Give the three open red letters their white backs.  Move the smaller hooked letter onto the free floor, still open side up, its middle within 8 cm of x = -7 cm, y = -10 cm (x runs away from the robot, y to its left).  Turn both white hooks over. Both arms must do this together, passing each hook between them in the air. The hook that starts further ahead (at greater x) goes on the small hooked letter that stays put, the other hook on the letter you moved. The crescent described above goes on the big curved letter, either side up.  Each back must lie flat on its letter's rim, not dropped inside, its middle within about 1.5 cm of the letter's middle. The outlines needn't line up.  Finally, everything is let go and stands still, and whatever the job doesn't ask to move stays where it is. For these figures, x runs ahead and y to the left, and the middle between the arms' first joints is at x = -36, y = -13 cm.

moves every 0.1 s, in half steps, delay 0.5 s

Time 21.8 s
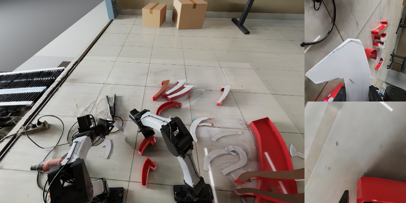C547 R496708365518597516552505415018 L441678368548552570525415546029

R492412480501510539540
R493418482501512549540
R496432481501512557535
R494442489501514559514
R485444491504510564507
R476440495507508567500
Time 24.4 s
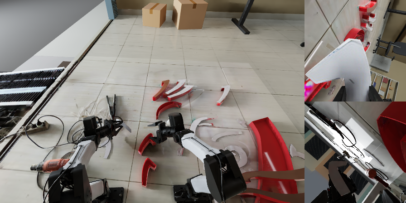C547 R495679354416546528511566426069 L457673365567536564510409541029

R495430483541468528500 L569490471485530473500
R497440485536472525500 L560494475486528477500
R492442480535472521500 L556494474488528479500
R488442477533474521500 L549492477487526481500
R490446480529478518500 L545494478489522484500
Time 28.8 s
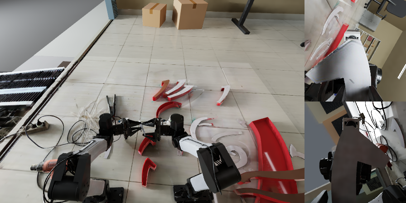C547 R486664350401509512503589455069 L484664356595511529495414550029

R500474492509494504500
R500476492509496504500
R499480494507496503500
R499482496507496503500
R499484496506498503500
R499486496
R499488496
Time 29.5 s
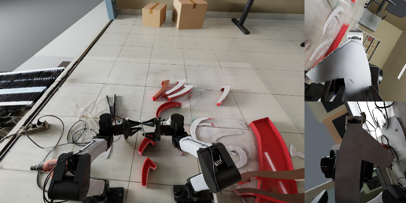C547 R486663350401508511503590456069 L484664356595512529495414550029

R500488498
R500490498
R500490498
R500490498
R500490498
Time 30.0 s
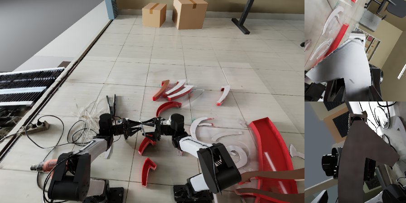C547 R486662349401507510502591458069 L484664356595512529495414550029

R500490498
R500490498
R500492498
R500494498
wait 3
R500498500500498500495
R500498500500498500495
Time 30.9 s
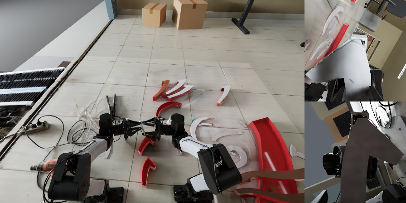C547 R486661349401506510502591459069 L484664356595512529495414550029

R500498500500498500492
R500498502500500500492
R500498502500500498492
R501500504500500498492
R501498504500500500492
R499498504500500500492
R499498504500500500492
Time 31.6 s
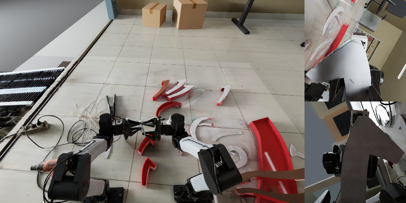C547 R486661349401506510502591459062 L484664356595512529495414550029

R499498504500500500492
R499498504502500500492
R499498504500500500492
R501498504500500500492
R499498504500500500492
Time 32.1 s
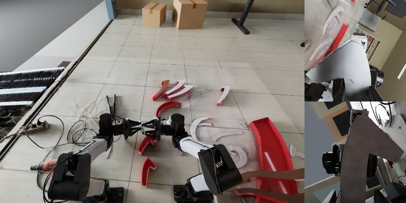C547 R486661349401506509502591459047 L484664356595512529495414550029

R501498504502500500492
R501500504500502500492
R499500504500502498492
R499500504500500498495
R501500504500500500495
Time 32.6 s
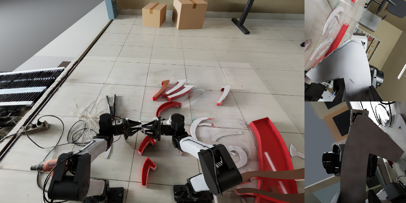C547 R486661348401506509502591459033 L484664356595512528495414550029

R501500504500502500506
R499500504
R501500504
R501500506
R501500504
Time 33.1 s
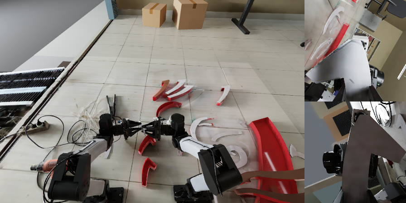C547 R486661348401506509502591459028 L484664356595512528496414551029

R501500504
R499500504
R501500504
R501500504
R501500504
R501500504
R499500504
R499500504
R501500504 L500498500502500500531
R501500504 L500498500502500500531
R499500504 L500498500502500500518
R499500504
R501500504
R501500504
R503500507 L492500498
R505500507 L486498497
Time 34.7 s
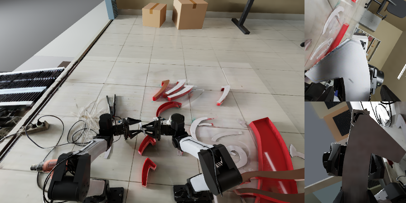C547 R486661348401506509502591459028 L484664356595512528495414551059

R509502504498502498500 L467498492500498502500
R514504503497502495500 L452500485499496504500
R516512493489508492500 L441508480498490510500
R515516485482512486500 L441516478499488516500
R511526474474518479500 L447528480499482526500
R507544465465522471500 L451538480498476532500
R504560460458524463500 L450548482496474540500
R504574458453526456500 L448554486494474544500
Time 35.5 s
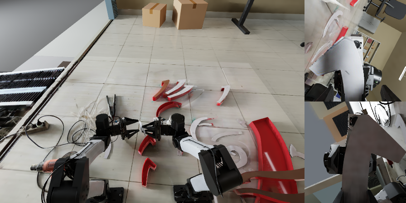C547 R487661348401507510502590457028 L479663356594513533495412547059

R508578461455526450500 L443558489491476549500
R509572463457524447500 L443558487490478553500
R513562464464520444500 L444554485487484555500
R515558464468518443500 L442554483487490557500
R518560461473514440500 L440554482483496558500
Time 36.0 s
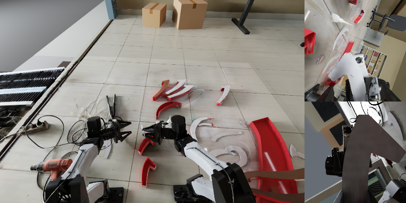C547 R487660342403519517507585447028 L469665353585526547505409541059

R521560457475510438500 L441556480481500557500
R522558459480508435500 L443558477477506557500
R524560460482506433500 L444558473475510556500
R528560461487502432500 L445556471473514554500
R532558461491500431500 L445552471473518554500
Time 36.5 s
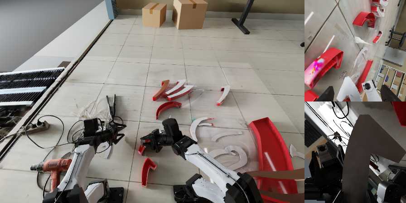C547 R486668333414548518524568430028 L460671352566550556528414543059

R532554461497496432500 L447550469472522552500
R534550464501494433500 L449548470470524549500
R535548466506492436500 L451546468469528547500
R537544468508490436500 L454544467467530546500
R536542470512488437500 L454542465465532544500
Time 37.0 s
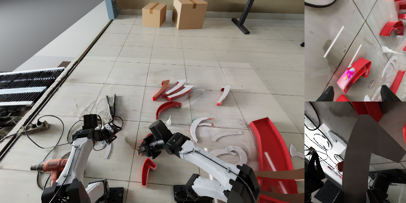C547 R485674324434574511545551427028 L450677352547573549557432546059

R536538472516486438500 L456540463465536542500
R537536475520484439500 L458538463464538540500
R541532477522484439500 L459536461462538538500
R540530481526482442500 L460536464461538535500
R540526483527480444500 L461538462461538533500
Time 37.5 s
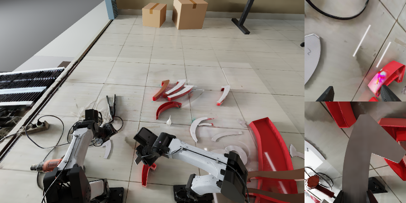C547 R484680315460591508566535434028 L441683351528589535580458543059

R541524486531478445500 L468544463464534528500
R541522488533476447500 L474548464469528523500
R540526493532478449500 L482544468475520515500
R539530497531480453500 L490542469480512510500
R536534505528486461500 L495536471483506505500
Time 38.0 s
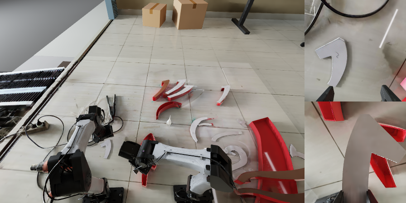C547 R484685308484598515583521449028 L434688349511598517595484528059

R535534511522492470500 L499530471483504503500
R536532513517496475500 L499524473484502501500
R536528515515498476500 L501522474484502501500
R534528513512498478500 L501522472484502501500
R534528513510498480500 L501522472484500501500
